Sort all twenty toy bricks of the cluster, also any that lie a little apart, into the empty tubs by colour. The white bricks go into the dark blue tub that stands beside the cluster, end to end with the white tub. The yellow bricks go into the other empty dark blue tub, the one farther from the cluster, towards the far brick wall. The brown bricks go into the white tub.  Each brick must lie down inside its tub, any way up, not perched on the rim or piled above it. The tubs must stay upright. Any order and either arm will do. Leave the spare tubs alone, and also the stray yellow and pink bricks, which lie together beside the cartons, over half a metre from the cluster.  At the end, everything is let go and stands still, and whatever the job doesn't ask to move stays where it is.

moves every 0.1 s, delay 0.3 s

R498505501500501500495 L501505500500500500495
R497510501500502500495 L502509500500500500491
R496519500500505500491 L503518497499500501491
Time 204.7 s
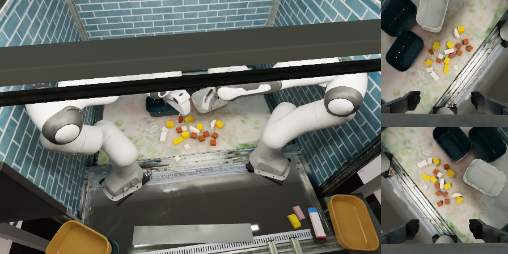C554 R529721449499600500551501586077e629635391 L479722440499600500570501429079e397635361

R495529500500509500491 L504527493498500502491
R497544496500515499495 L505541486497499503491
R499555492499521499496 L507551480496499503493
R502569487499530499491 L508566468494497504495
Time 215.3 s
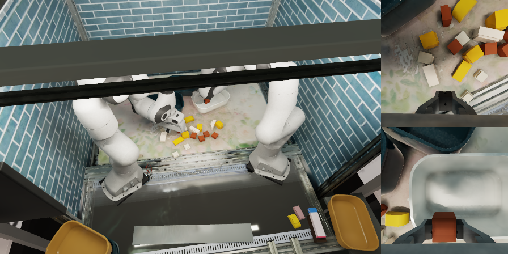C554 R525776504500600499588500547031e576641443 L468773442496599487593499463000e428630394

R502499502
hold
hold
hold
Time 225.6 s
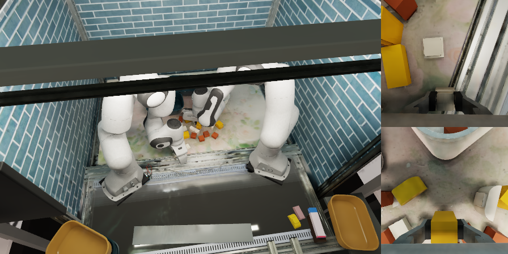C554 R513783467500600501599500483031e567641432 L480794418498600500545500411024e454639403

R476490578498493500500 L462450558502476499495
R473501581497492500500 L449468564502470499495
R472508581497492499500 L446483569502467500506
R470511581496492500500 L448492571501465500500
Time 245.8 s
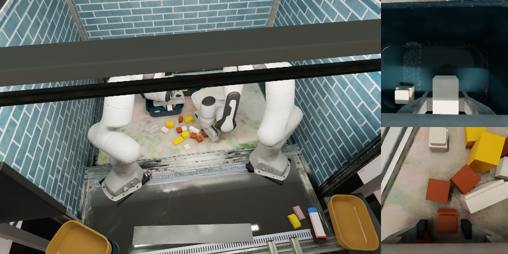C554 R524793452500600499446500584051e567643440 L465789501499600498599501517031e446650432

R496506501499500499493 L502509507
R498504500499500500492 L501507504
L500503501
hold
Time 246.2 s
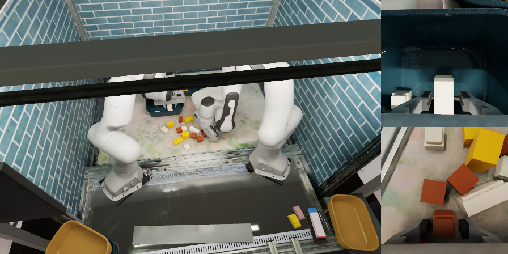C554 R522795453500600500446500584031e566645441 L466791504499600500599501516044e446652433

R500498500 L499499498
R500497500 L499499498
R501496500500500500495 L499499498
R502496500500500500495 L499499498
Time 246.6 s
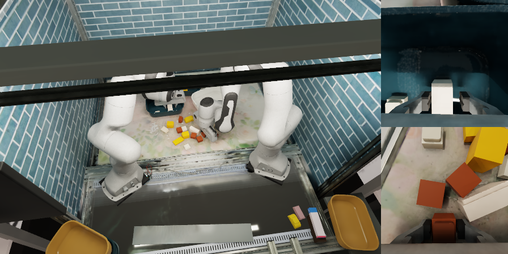C554 R522796453500600499446501584035e565646442 L467792505499600500599501516044e447653434

R505491499500501500491 L499499498
R507486498500501500491 L499499498
R509476498501501500495 L499499498
R512467498501500499495 L499499498
R514452501501500498495 L499499498
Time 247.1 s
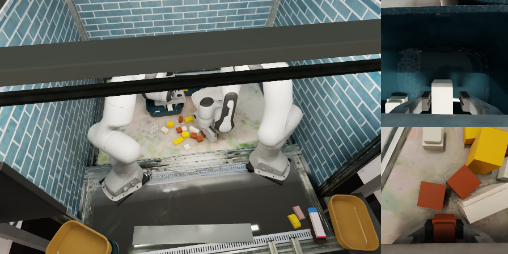C554 R521796452499600498446501584030e566645442 L467792505499600500599501516044e447653434

R516441504502499497506 L499499498
R515440522503499497500 L499499498
R516445539504499496500 L499499498
R513464560504500496500 L499499498
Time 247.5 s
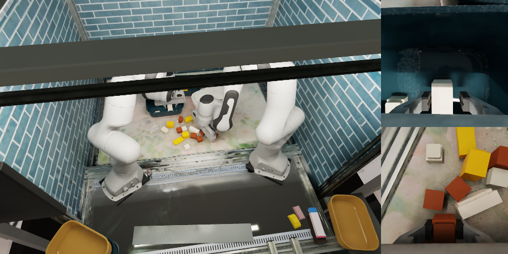C554 R519787451497600495448502585030e573640438 L467792505499600500599501516044e447653434

R506480573503501496500 L499499498
R500493579500501497500 L498493495
R497501582498501498500 L497487493
R494507583497500498500 L497477492
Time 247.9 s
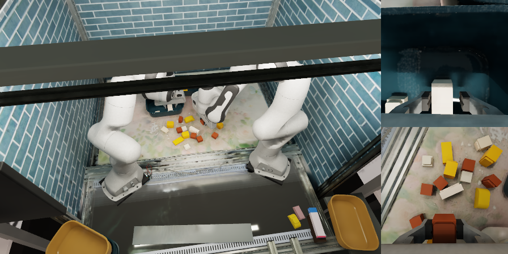C554 R520773466498600501448498586031e582635432 L467792505499600500599501516044e447653434

R493510583496500498500 L497467493
R491513578496500498500 L499452495
R490514574497499498500 L500441495
R491515554497498498500 L503439499
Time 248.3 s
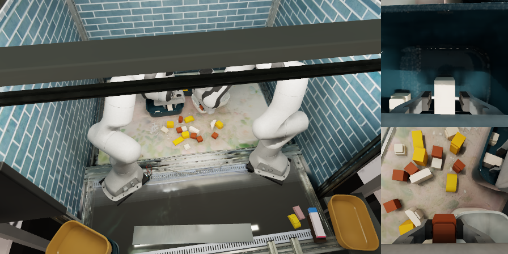C554 R518771491498600502451497587031e583638441 L465790503499600499599501517044e445650432

R493516537498498498500 L504443502
R496512518498497498500 L504460502
R499506506498497497500 L502477501
R502501501499497497500 L501491499
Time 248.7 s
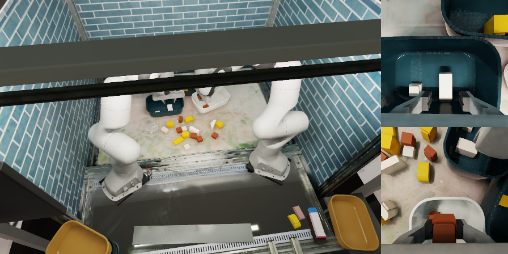C554 R515774510498600501453498588031e582645453 L466775504501600498599500517044e442644426

R503498499499497497500 L500498499502501503500
R503497499500497497500 L500499499502501503500
R503497499500497497500 L501498500
R503497499500497497500 L502497501
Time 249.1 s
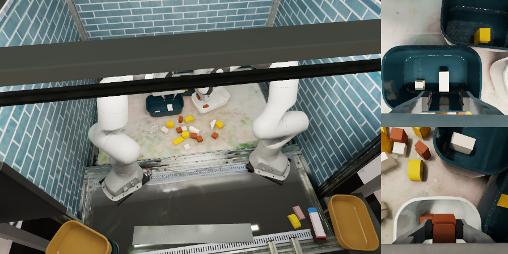C554 R514777512497600499453499589031e582648457 L466769504501600498599500517044e439641422

R502497499 L501497502
R501497499 L500498502
R501498499 L499498501
R501498500
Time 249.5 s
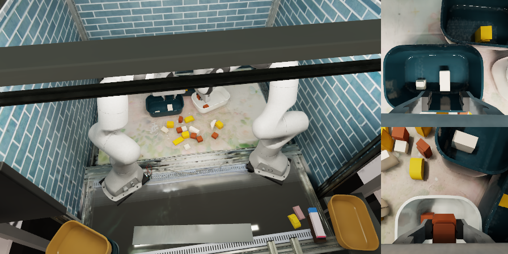C554 R515776512499600499451501587031e581648457 L466769504499600499599502516044e440641421

R502498500
R502498500
R502499500
hold
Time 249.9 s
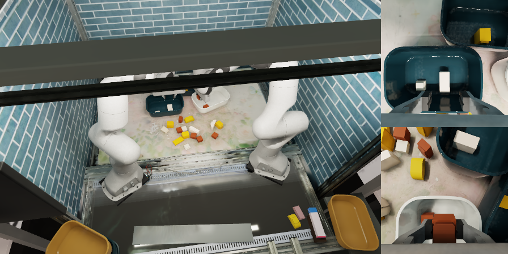C554 R514776512500600499451501587031e581648456 L466769504499600500599501516044e440641421

hold
R501501498
R501501498
R498510501 L501499499500501500509
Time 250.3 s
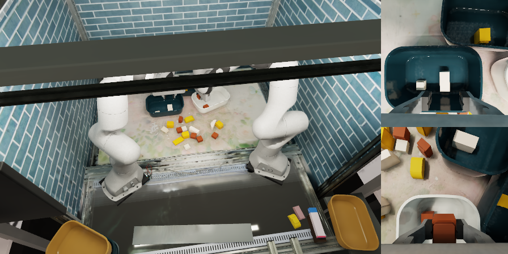C554 R515776512500600499451501587031e581648456 L466769504499600500599501516044e440641421

R495520505 L502497497500502500509
R495530505 L504495488500506499508
R493539505 L507493479499511499500
R491541505499502503500 L511492464499519499500
R490541505500503503500 L514491453500524499500
R490534505500503503500 L517493439500531499500
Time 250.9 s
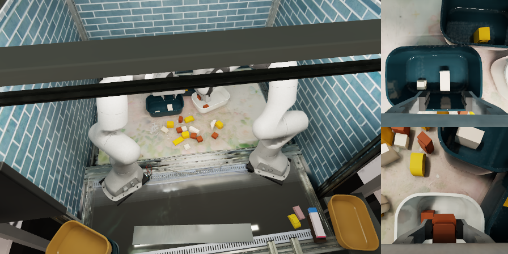C554 R516780512503600500449502586031e580649457 L467768502499600500599501513051e439640419

R490526505500503503500 L518494429500536499500
R490517506500503503500 L519502423500539499500
R490511506501503503500 L518509421500540499500
R492506505501503503514 L518520421500540499500
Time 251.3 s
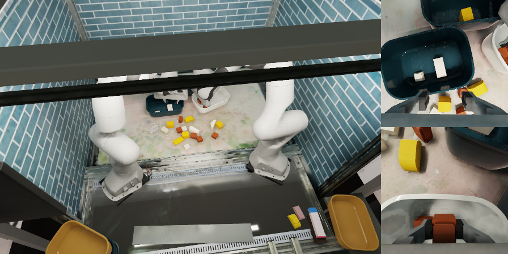C554 R516788512503600499449503586031e578654461 L472767487498600500599502486051e437636412

R493503503501503503513 L517528422500541499500
R495497501501503503509 L516535427500539500500
R497491499501503503500 L515539431499537500500
R497481499501503503500 L510540448499528500500
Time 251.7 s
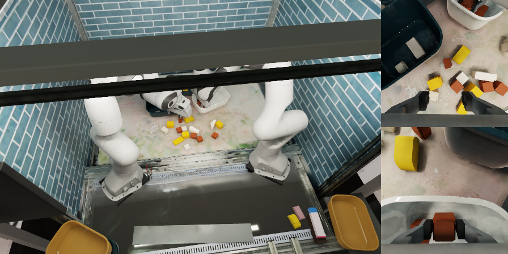C554 R516789512503600498449503586045e577654462 L478772463499600501585501448051e436633404

R497472498500503503500 L507541464499521500500
R498460494500505503510 L502535483499513501500
R500451491499508502510 L500529495499507501500
R507457473498518502505 L500520502499504501500
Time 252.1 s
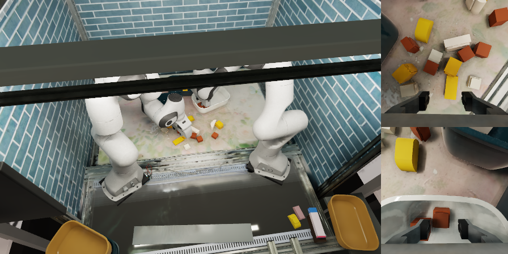C554 R515786513502600500449501586042e578652460 L482781443501600501565501424051e440634404

R514468455498526502500 L500513506499503501500
R523482434498535501500 L501508508
R529491420499540501500 L502506508
R531496415500543502500 L502506508
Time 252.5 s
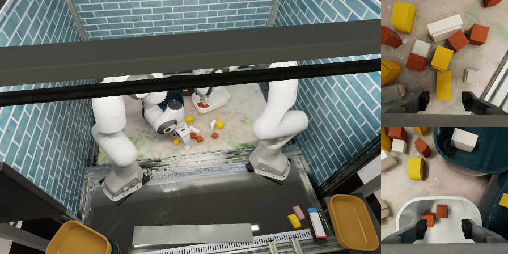C554 R515774509501600500459500591052e580645452 L481786439500600501562500421051e445636407

R531496413501544503500 L502506508
R530499415502545502500 L503506508
R529501417502545502500 L503506507
R528512421503544502500 L502506505
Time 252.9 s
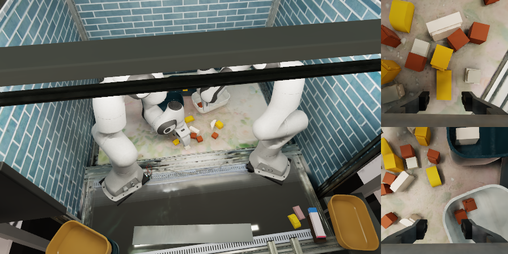C554 R523773486502600497498503600052e583637438 L481786440500600501561500420051e445637408

R527523424503542502500 L501505503
R523532440502534502500 L500502501
R518538455501525502500
R511533475499516503500 L499498500
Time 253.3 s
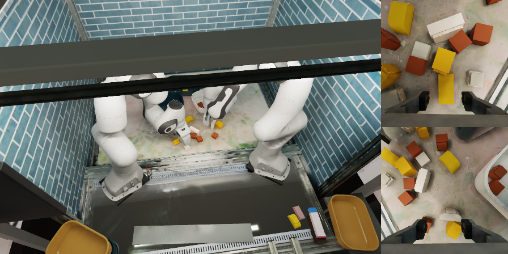C554 R531776462501600499540500591052e583633427 L482788441500600500560501420051e446638409

R505530487497510503500 L499497500
R499523494497506502500 L499497500
R496516498498504502500 L499497499
R493510500498503502500 L500497499
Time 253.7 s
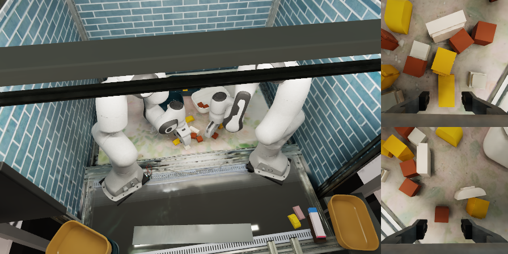C554 R538784450501600502557498582052e581634428 L482788442499600500560500420051e447638410

R491507501499503502500 L500497499
R491506502499503502500 L500497499
R491506502499503502500 L500497499
R493506501 L500497499
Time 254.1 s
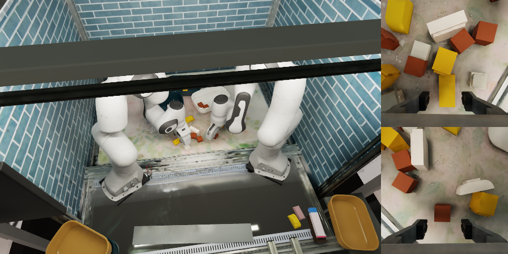C554 R539786449501600501558499582052e578636431 L482788442499600500560500420051e447638410

R495506500 L500497499
R497505499 L500498498
R499502499 L499498498
L499499497
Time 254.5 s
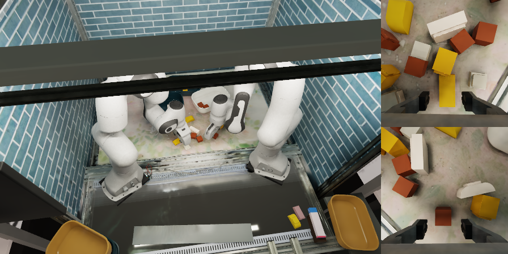C554 R537787450499600500560500580052e576636432 L482788442500600500560501420051e447638410

R500498500 L498500498
R500497500 L498500498
R500497500 L498500498
R501497500 L498500499
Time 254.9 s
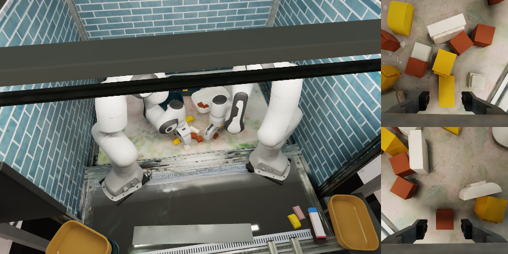C554 R537788450499600499560501580052e575637433 L482788442500600500560500420051e447638410

R501497501
R501497501
R501497501
R501497501
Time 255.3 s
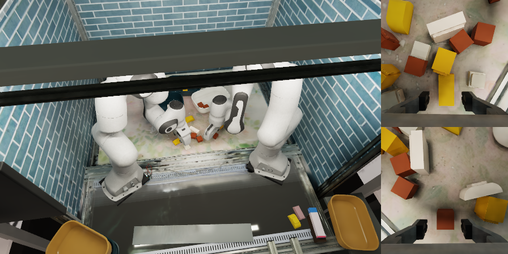C554 R536788449499600499560501580052e575637433 L482788441499600500560500420051e447638410

R501497501
R501502502 L501506501
R500507502 L502511502
R500513502 L502517501
R499518500 L502523501
R499521498 L502527501
R499524496 L502530501
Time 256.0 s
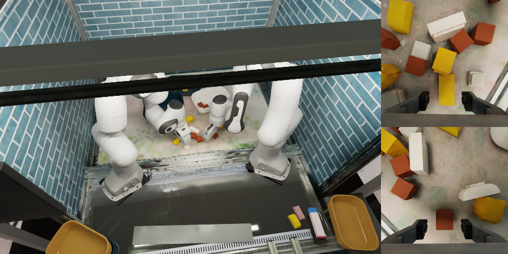C554 R537788451499600500560501580052e574638433 L482788441499600500560500420051e447638410

R499523497 L502527502
R499520499 L503524503
R499516500 L504518505
R500513501 L506515506
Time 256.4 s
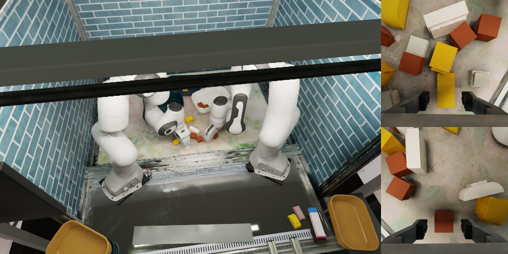C554 R537791450498600500560501580052e571639434 L481792440500600500560500420051e449640412

R500511501 L506512507
R499510501 L506511507
R499509500500499499495 L506511507501500500495
R499509500500499499495 L506511507501500500495
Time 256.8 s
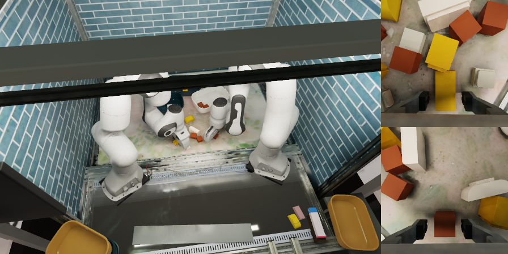C554 R537792450498600500560501580052e568641435 L480794440499600499560500420051e451642414

R499509500500499499491 L505511505501500500491
R499507500500499499491 L503511502
R499505500500499499493 L502508500500501501495
R501500500e499502504 L501504498500500501495
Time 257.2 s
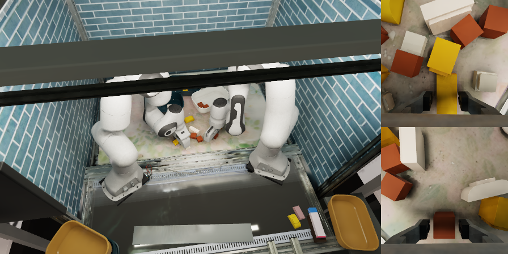C554 R537794450499600500560501580043e567641435 L481795441500600500560500420042e452643415

R501498500
R501497502
R502497503
R502497503
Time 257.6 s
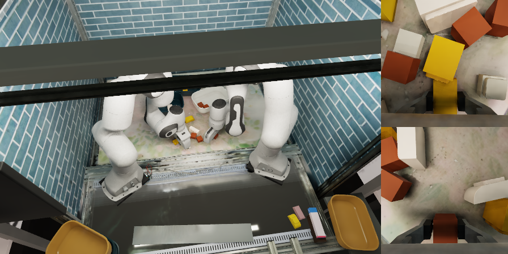C554 R537795449499600500559501581034e565643435 L481797441499600500560501420033e455645416

R503496502500501500495 L500498499500499500495
R504496502500501500495 L499497498500499500495
R506490500500501500491 L498492497500499500495
R509485499500501500491 L495487495500499500491
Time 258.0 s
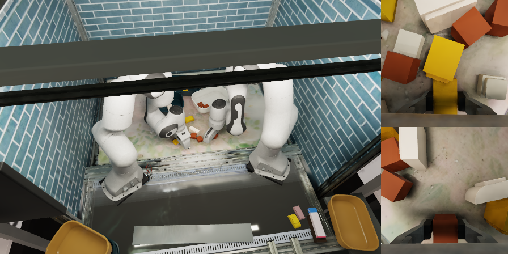C554 R536795449499600500559501581033e565643436 L481797441499600501560501420033e455645416

R510475498500501500495 L494477494500499500495
R511465497500500500495 L492467493500499500495
R512449500501500499495 L492450495500499500495
R515437506502500499506 L491435496500500500506
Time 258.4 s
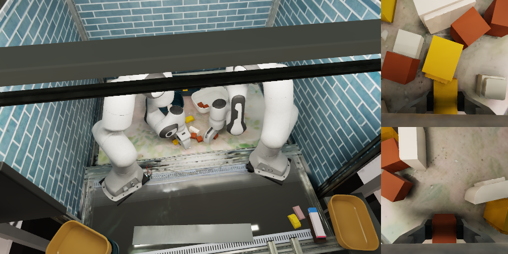C554 R536794449499600499560502580031e568642436 L482797441499600501559501419031e454644415

R521436524503503498500e554461402 L489432515500503499500
R526437538503505497500e545468401 L487434532500506499500
R529448558503508496500e533477431 L484451556500509499500
R530459576502511497500e526486465 L484469575500511500500
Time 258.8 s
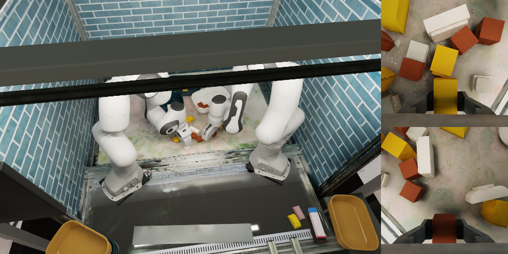C554 R533785450496600497561505579031e578636432 L483787444499600500559501419031e447639410

R530471586502513498500 L484484586499512500500
R528486585500514498500 L486495589498513501500
R525497580498513498500 L488502588498513501500
R521504576497514499500 L491505587498513502500
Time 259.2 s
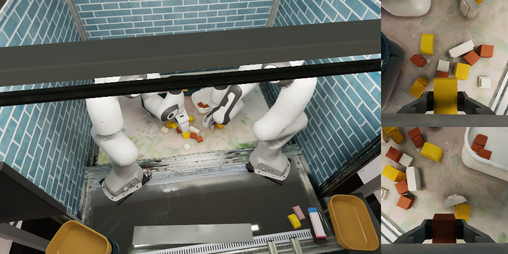C554 R538773469498600501569501572031e586632423 L480774463501600503549502413031e438635407

R517507576496514499500 L492505587497514501500
R514507576496514499500 L493503588497514501500
R512508573496513499500 L492500589497514500500
R510509569497512499500 L493498590498513500500
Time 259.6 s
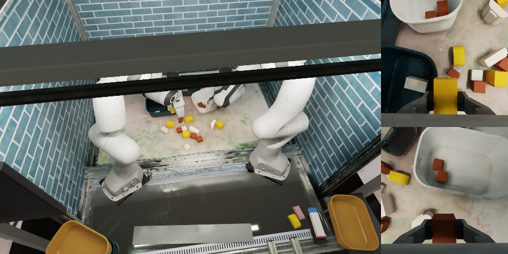C554 R544771493498600503579500562031e589633432 L476775489500600503535503407031e440640418

R507510550497508499500 L493497590498513500500
R504510533497505499500 L494496591498513499500
R502506515497503499500 L495498589498513499500
R502501504 L495499588498512499500
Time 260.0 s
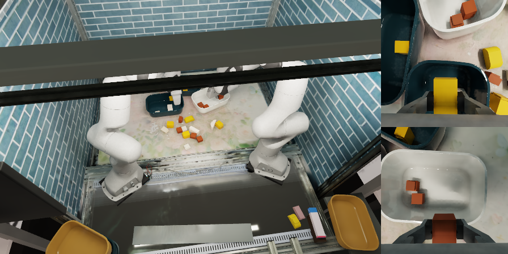C554 R548773515498600502586500551031e589639445 L473776516499600503521503402031e442649432

R502496499 L497502569498509499500
R503494498 L498503552498506499500
R504493498 L499500531498503499500
R504493498 L498494516
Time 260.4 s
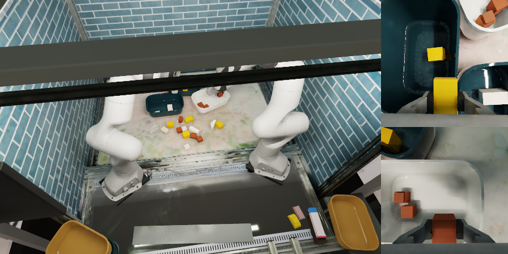C554 R547777519498600501587501549031e589642451 L472778540499600502508502400031e442661444

R503493498 L497487508
R503493498 L495482504
R502494498 L493481503
R502495498 L492481503
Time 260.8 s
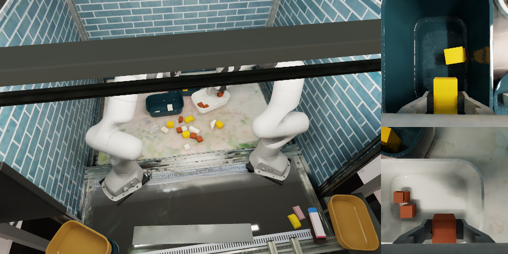C554 R548776519499600500587501549031e589642451 L473782547500600502505502400031e442669450

R501497498 L492483502
R501499497 L494486500
R501500497 L496491498
R501501497 L499497496
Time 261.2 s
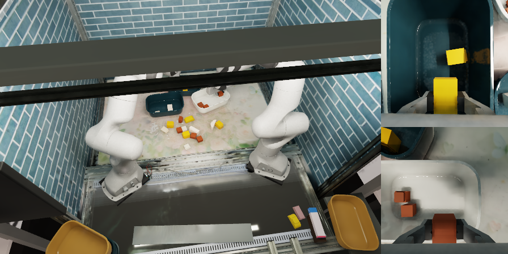C554 R548775519499600499587501549031e590641450 L472780548501600501505501400031e442669450

R501501497 L501502495
R501500498 L501504495
L499504496
L499502498
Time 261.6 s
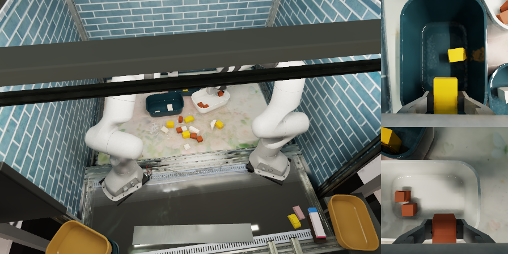C554 R548775519500600499587501549031e590641450 L472777548501600500505500400031e440667449

hold
hold
hold
hold
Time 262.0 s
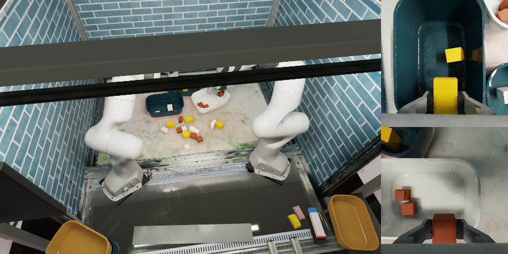C554 R548775518500600499587501549031e590641449 L472778547501600499504499400031e440667449

hold
hold
hold
R497512505 L501510503
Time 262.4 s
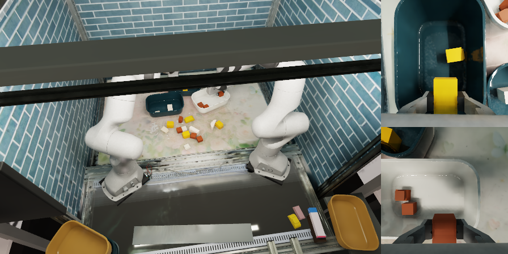C554 R548775518500600499587501549031e590641449 L472778548501600500504500400031e440667449

R495524510 L503520507
R495536509 L503530507
R496546509 L503539508
R496549508 L503541508
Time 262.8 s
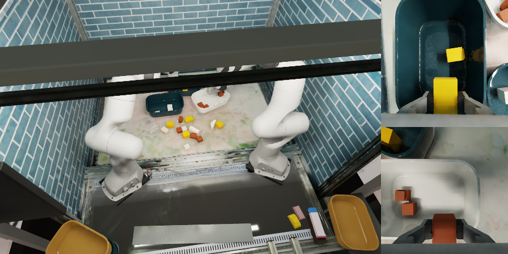C554 R548775519499600500587501549031e590642451 L471778547501600500505500400031e440668450

R495547507 L504539508
R494538507 L504531510
R493529507 L504522511
R494519508 L505514512
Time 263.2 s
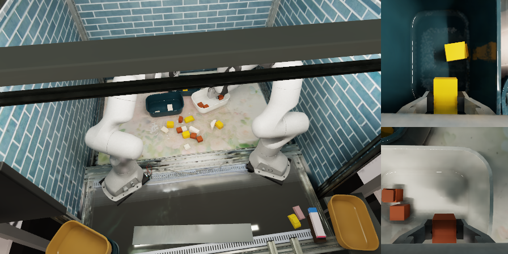C554 R549785518498600500587502550031e589646456 L471787546500600500505500400031e441671452

R494513508 L505509512
R496507507501501499514 L504504510501500500514
R496503505501501499513 L504501508501500500514
R498498503501501498509 L503496505500500501511
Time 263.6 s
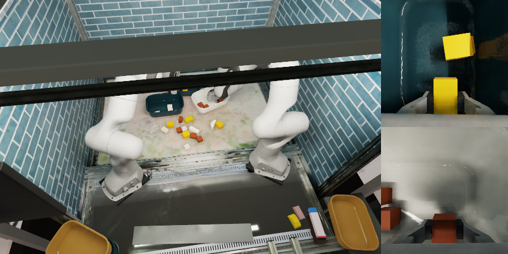C554 R549791518498600499587502550031e588649460 L471791546500600500505500400031e441674453

R499492500 L502490503
R500482499 L502481502
R500473498 L501473501
R498459493 L501460500499499501500
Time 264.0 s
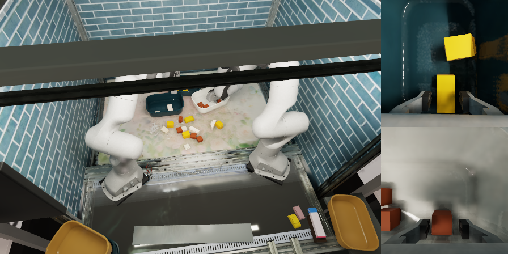C554 R549790518498600500587502550042e588649459 L471790547500600501505501400044e441673453

R495449489 L501450499499498501500
R486456472498503499510 L501456483498489501521
R478467457498504499510 L500466467498480501521
R471483436498504499506 L499481441498469500513
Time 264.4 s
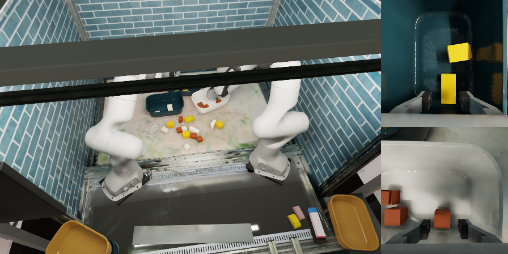C554 R547782519499600502586500550042e588645454 L472781548501600502506502400044e441669450

R467494423497505499500 L498491422498461500500
R463502416498506499500 L497497410498456499500
R462504415499506500500 L496497404499454498500
R462509417500506501500 L495496403499453497500
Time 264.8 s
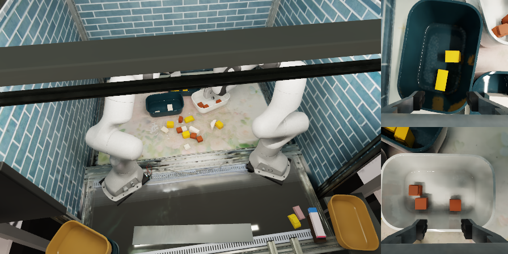C554 R540774505499600501587500549052e587638443 L472772538498600502532503405066e441658442

R463513419500506501500 L494495405500453497500
R464516420500505500500 L494495407500453497500
R464518421500505500500 L495495409500452497500
R464520423500505500500 L496500413500454497500
